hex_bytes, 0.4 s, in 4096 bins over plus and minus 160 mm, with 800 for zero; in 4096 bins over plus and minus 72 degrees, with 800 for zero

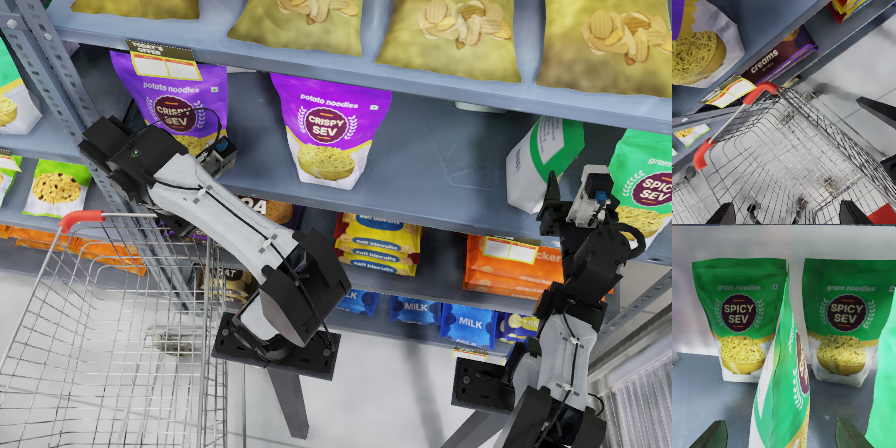R 375 881 530, 8 3 100, 100 -3 -8, 62. L -231 879 483, 3 94 35, 70 23 -68, 60. Camera 1095, 0 89 45, 100 0 0

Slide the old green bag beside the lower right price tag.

7F78309987EE8A47F2587800800800800800800595
